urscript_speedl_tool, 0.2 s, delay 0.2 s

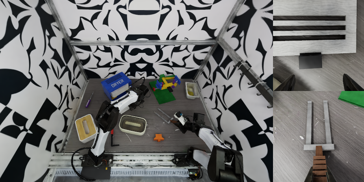R 309 846 356, -49 72 50, 71 -1 71, 20. L -11 816 502, -13 95 29, 80 -8 60, 78. Camera 894, 0 78 62, 100 0 0

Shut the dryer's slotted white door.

speedl(in_tool([0.004, -0.001, -0.009, 0.02, -0.04, 0.08]), a=5) # right
rq_move(96) # right
speedl(in_tool([-0.003, 0.003, -0.002, -0.01, 0.01, 0.02]), a=5) # left
rq_move(47) # left
